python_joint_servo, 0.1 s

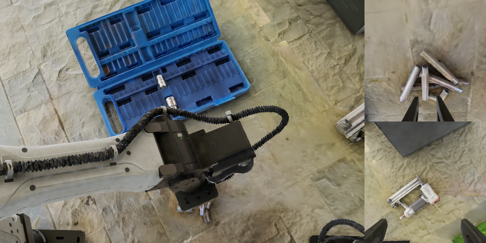R joints -41 90 111 -87 -18 -36, 277 -481 322, 49 -2 -87, -3 -100 1, 94. L joints -69 100 65 -48 0 -2, 123 2 59, 5 -11 -99, -92 -40 0, 23. Camera -1 -2 716, 35 4 -94, 2 -100 -4
right.servo_j([-0.713, 1.578, 1.937, -1.523, -0.308, -0.624])
right.gripper.move(0.094)
left.servo_j([-1.198, 1.753, 1.142, -0.842, -0.008, -0.031])
left.gripper.move(0.023)

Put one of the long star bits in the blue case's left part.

left.servo_j([-1.198, 1.754, 1.142, -0.842, -0.007, -0.030])
left.gripper.move(0.021)
